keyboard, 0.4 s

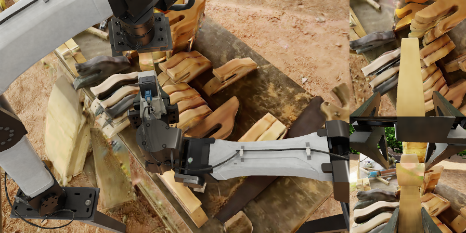R -62 458 327, -14 0 99, 99 -2 14, 28. L -79 415 404, -8 89 45, 99 2 14, 74. Camera 657, -2 88 47, 100 2 0

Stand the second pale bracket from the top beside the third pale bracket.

R> s1 x28 L> r1 x74
